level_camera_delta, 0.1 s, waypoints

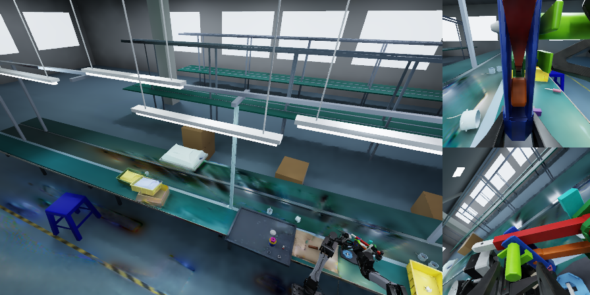R 1079 1522 958, 32 9 94, 68 67 -30, 44. L 1093 1601 1000, 93 -7 -36, -36 0 -93, 29. Camera 1754, 0 54 84, 100 0 0

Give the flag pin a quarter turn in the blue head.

R504487501510504501501 L500501500500500499471
